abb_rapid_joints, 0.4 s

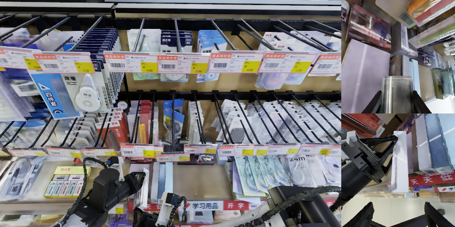R joints 94 72 27 -6 52 96, 113 46 111, 76 45 -48, -2 -72 -70, 73. L joints -27 54 10 14 7 -50, 249 79 93, 71 -50 -50, -1 -71 70, 41. Camera -94 -14 749, 72 -5 -69, -5 -100 1
T_ROB_R: MoveAbsJ [94.2,72.0,27.0,-5.6,51.7,96.4], vmax, fine, tool0;
T_ROB_R: g_MoveTo 72.6;
T_ROB_L: MoveAbsJ [-27.2,53.8,9.9,13.7,6.8,-50.0], vmax, fine, tool0;
T_ROB_L: g_MoveTo 41.0;

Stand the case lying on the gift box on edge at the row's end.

T_ROB_R: MoveAbsJ [94.2,72.1,27.0,-5.6,51.7,96.4], vmax, fine, tool0;
T_ROB_R: g_MoveTo 73.4;
T_ROB_L: MoveAbsJ [-27.2,53.8,10.4,13.7,6.8,-50.0], vmax, fine, tool0;
T_ROB_L: g_MoveTo 29.9;
